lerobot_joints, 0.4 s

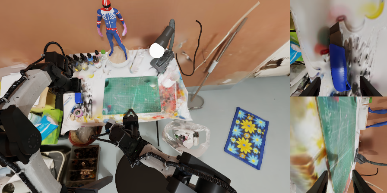R joints 61 133 75 20 47 -56, 362 93 27, 90 12 -43, 43 -1 90, 40. L joints 9 128 104 -54 0 2, 471 388 48, 19 2 -98, 13 -99 0, 63. Camera 156 14 712, 41 2 -91, 5 -100 0
{"right_j1.pos": 61.1, "right_j2.pos": 132.6, "right_j3.pos": 74.6, "right_j4.pos": 19.7, "right_j5.pos": 46.9, "right_j6.pos": -56.1, "right_grip.pos": 42, "left_j1.pos": 9.4, "left_j2.pos": 128.3, "left_j3.pos": 103.7, "left_j4.pos": -54.5, "left_j5.pos": 0.3, "left_j6.pos": 1.8, "left_grip.pos": 67}

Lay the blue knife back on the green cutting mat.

{"right_j1.pos": 63.1, "right_j2.pos": 112.4, "right_j3.pos": 60.7, "right_j4.pos": 8.0, "right_j5.pos": 47.3, "right_j6.pos": -48.2, "right_grip.pos": 64, "left_j1.pos": 9.4, "left_j2.pos": 128.3, "left_j3.pos": 103.7, "left_j4.pos": -54.5, "left_j5.pos": 0.3, "left_j6.pos": 1.8, "left_grip.pos": 67}
